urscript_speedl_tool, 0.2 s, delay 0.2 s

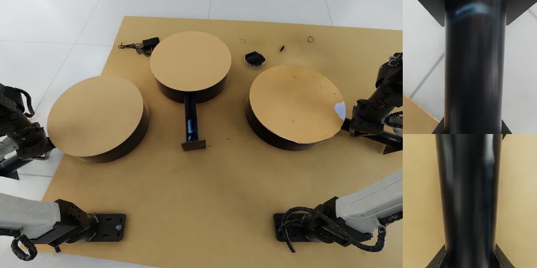R 502 539 258, 23 97 -9, -44 2 -90, 40. L -521 544 185, -28 95 -15, -56 -3 83, 39. Camera 572, -1 91 41, 100 1 0

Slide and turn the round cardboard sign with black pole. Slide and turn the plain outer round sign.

speedl(in_tool([0.002, 0.012, -0.001, -0.02, -0.02, 0.06]), a=5) # right
rq_move(255) # right
speedl(in_tool([0.000, -0.014, 0.000, 0.02, 0.00, -0.05]), a=5) # left
rq_move(255) # left
